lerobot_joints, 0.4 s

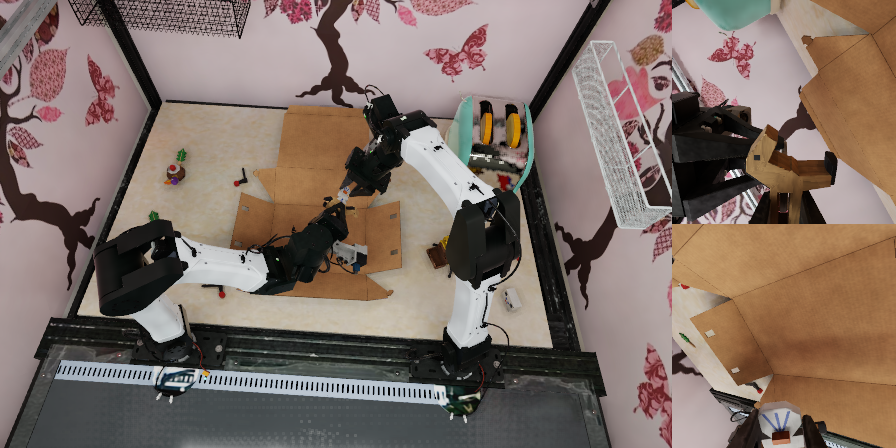R joints 26 110 101 -66 -28 47, 340 -46 171, 0 52 -85, -28 -82 -50, 25. L joints -64 93 42 35 -43 109, 284 -28 169, 91 -35 -21, 1 54 -84, 17. Camera -184 -35 915, 50 1 -87, 6 -100 2
{"right_j1.pos": 26.5, "right_j2.pos": 110.0, "right_j3.pos": 101.1, "right_j4.pos": -65.5, "right_j5.pos": -27.9, "right_j6.pos": 47.1, "right_grip.pos": 28, "left_j1.pos": -63.5, "left_j2.pos": 93.5, "left_j3.pos": 41.7, "left_j4.pos": 35.0, "left_j5.pos": -42.6, "left_j6.pos": 108.8, "left_grip.pos": 18}

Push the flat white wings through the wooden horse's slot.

{"right_j1.pos": 27.6, "right_j2.pos": 108.0, "right_j3.pos": 98.7, "right_j4.pos": -64.7, "right_j5.pos": -27.8, "right_j6.pos": 48.2, "right_grip.pos": 25, "left_j1.pos": -63.5, "left_j2.pos": 93.4, "left_j3.pos": 41.6, "left_j4.pos": 35.1, "left_j5.pos": -42.5, "left_j6.pos": 108.8, "left_grip.pos": 10}
